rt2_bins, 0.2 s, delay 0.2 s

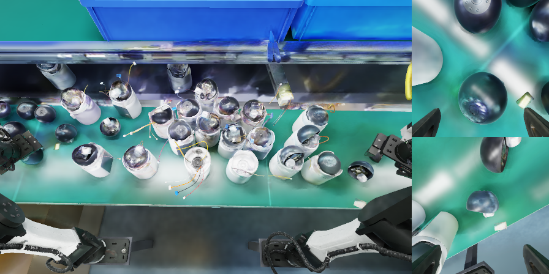R 254 -555 159, 5 -4 -100, -58 -81 1, 93. L 301 592 70, 31 29 -90, 69 -73 0, 94. Camera 43 -33 825, 39 1 -92, 1 -100 0

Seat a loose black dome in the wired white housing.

0 128 128 128 128 128 128 0 129 129 123 128 128 128 0
